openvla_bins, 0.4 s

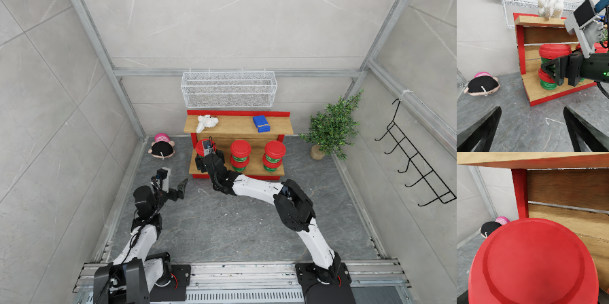R -101 6 903, -33 -54 77, 94 -26 21, 77. L -221 107 823, 36 -60 71, 93 28 -23, 94. Camera 879, 0 -64 -77

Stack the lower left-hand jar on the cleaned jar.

128 127 118 131 126 131 255 128 128 128 128 128 128 255
